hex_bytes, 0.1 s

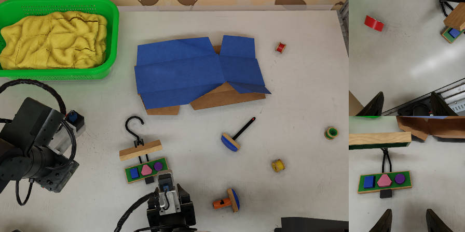R -21 778 138, -11 58 81, 99 -4 16, 47. L -254 663 175, 1 97 22, 83 12 -55, 65. Camera 834, -1 92 40, 100 1 0

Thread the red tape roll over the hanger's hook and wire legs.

7DF7BC8558337FF7E082A83675D84C7E47908744EA
